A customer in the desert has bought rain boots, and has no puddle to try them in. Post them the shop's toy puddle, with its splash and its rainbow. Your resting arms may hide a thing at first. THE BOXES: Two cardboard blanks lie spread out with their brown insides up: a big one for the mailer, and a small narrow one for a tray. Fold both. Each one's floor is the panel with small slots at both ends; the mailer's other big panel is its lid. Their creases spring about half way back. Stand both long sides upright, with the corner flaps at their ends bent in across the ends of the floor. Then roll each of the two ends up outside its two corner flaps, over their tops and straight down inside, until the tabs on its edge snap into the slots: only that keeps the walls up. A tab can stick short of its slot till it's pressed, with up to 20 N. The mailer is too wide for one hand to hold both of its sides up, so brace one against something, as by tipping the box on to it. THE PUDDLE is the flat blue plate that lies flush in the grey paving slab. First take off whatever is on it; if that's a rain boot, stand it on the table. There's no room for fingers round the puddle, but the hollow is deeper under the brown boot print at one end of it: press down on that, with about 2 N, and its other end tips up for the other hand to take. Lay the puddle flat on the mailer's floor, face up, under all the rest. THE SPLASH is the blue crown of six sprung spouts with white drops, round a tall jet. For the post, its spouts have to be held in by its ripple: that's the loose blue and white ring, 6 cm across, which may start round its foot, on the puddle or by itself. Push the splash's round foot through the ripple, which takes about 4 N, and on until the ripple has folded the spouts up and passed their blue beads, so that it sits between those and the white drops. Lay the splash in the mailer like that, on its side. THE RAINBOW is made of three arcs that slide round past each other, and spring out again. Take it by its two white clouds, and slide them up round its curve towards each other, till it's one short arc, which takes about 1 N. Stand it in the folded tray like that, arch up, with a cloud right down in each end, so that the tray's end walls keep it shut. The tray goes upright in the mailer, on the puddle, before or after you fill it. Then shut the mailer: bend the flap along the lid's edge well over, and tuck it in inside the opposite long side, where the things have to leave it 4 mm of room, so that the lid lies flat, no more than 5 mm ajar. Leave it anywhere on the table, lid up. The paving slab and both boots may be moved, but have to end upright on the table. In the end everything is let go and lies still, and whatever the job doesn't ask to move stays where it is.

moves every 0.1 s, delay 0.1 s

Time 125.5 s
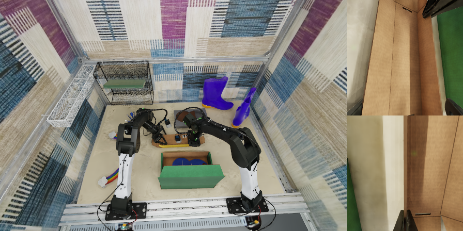C551 R521710361487599504498496600002 L486711370571564471506453412090

L507490488512500501500
R500501502500503499498 L508492491513501501500
R500501502500503499498 L507495492513501502500
R500501502500503499498 L507497493513501502500
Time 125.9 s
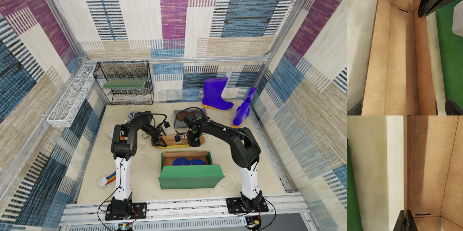C551 R521710361488599503497497600002 L486711367572566479506463407091

R501501501 L506497495513501503500
L506498497514501503500
L505498499514500503500
L505498500514500503493
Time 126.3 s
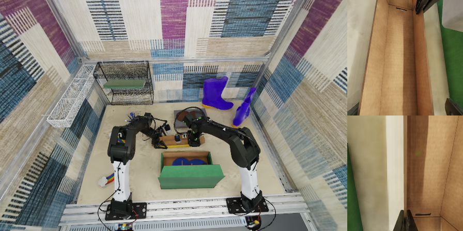C551 R521710361488599502498497600002 L487712365572569487506476403091

L504498501514500503493
L504498503514500503488
L504498503513500503492
L502502507513500503477
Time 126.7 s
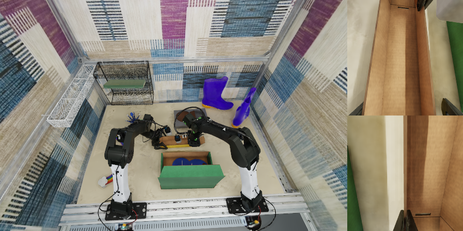C551 R521710361488599502499497600002 L487714366571570496506489401078

L500505509513500503481
R501501501501500500520 L500504506510500503490
R501501501500499500520 L500502505507500503500
R501500500500499500515 L500501504505499503500
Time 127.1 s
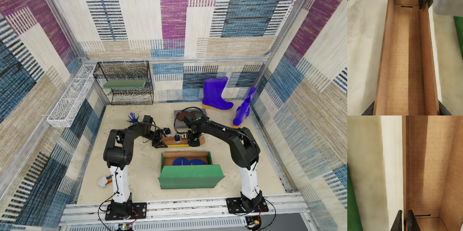C551 R521712361488599503502497600021 L487715367571570501506496400060

R501493500 L500500503504499503500
R500488501502497501500 L500500503504499503500
R500488501502496501500 L500499502504499503500
R502473501502496501505 L500499502503499504500
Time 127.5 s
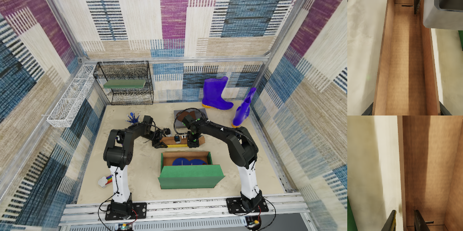C551 R521713361489599502503498600021 L487715367571570502506497400060

R504458502502496502505 L500499502503499504500
R506444503502496502500 L500499502503499504500
R504444503503495503500 L500498503503500504500
R509440505502495505524 L500499503503500504500
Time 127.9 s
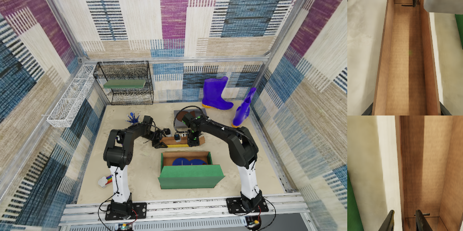C551 R521709362489599502504499600026 L487715367571570502506497400060

R513438506501494507524 L500499503503499504500
R512440506502494508512 L500498503504499504500
R514448506502493510524 L500498503504499504500
R515456503501492511524 L500498503503499504500
